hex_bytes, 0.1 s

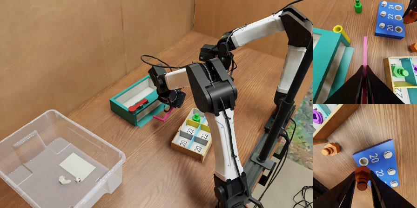R 277 707 885, 3 100 -1, -48 2 88, 30. L 86 706 818, 31 77 55, 87 1 -50, 8. Camera 779, 0 66 75, 100 0 0

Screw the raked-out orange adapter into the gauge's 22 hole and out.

80080080080F7FB7FCFFF7CE8048427FC7F87F9FFF
